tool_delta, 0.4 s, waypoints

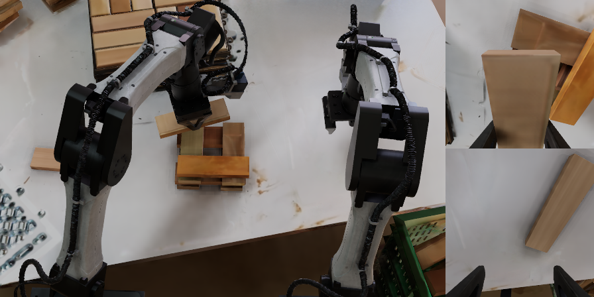R 254 1018 653, 2 100 4, 100 -2 2, 70. L -60 996 667, 7 100 2, 27 0 -96, 46. Camera 1112, 0 86 51, 100 0 0

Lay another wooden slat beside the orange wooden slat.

R528554502499507546501 L543505509498491535454
